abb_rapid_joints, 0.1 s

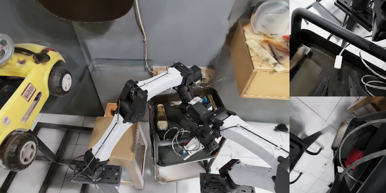R joints 40 61 40 -63 -6 -89, 117 -149 77, 1 14 -99, 77 63 10, 2. L joints -46 139 128 -78 42 87, 247 -150 102, -47 -47 -75, -71 70 1, 35. Camera -247 -16 887, 60 11 -79, 10 -99 -6
T_ROB_R: MoveAbsJ [39.6,60.9,40.1,-63.4,-5.8,-89.4], vmax, fine, tool0;
T_ROB_R: g_MoveTo 2.2;
T_ROB_L: MoveAbsJ [-46.3,139.1,127.9,-78.1,42.0,87.5], vmax, fine, tool0;
T_ROB_L: g_MoveTo 35.2;

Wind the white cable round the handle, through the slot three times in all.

T_ROB_R: g_MoveTo 0.0;
T_ROB_L: g_MoveTo 35.1;
